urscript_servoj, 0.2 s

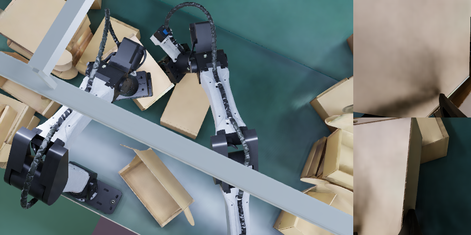R joints 35 145 125 -43 -43 -28, 401 196 66, -13 74 -66, 94 -13 -32, 0. L joints -1 85 56 -46 3 -33, 303 217 80, 26 -6 -96, 50 -84 19, 69. Camera 60 -22 1063, 22 10 -97, 43 -90 0
servoj([0.6185, 2.5264, 2.1735, -0.7558, -0.7468, -0.4893]) # right
rq_move(255) # right
servoj([-0.0108, 1.4829, 0.9735, -0.7991, 0.0610, -0.5740]) # left
rq_move(67) # left

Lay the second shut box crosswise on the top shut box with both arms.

servoj([0.6380, 2.4781, 2.1279, -0.7135, -0.7608, -0.4740]) # right
servoj([0.0728, 1.4781, 1.0274, -0.8181, 0.2049, -0.4901]) # left
rq_move(69) # left
